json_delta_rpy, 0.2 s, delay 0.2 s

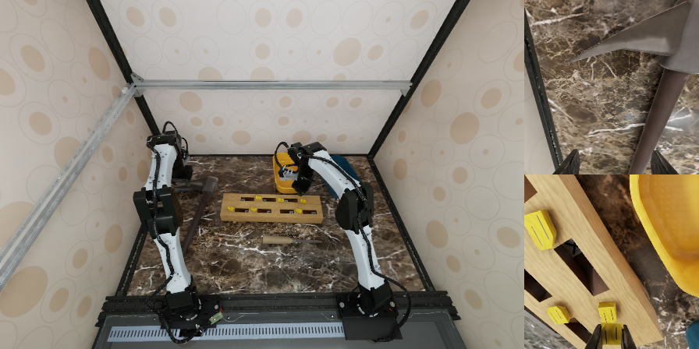R 413 -117 111, -2 -1 -100, 85 -53 -1, 16. L 436 393 157, 9 10 -99, -4 -99 -11, 55. Camera -127 72 886, 64 -2 -77, -2 -100 1

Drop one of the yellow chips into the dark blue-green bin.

{"right": {"position": {"x": 13.1, "y": -24.5, "z": -0.1}, "rotation": {"roll": 0.0, "pitch": -0.8, "yaw": -3.5}, "grip": 0.01}}
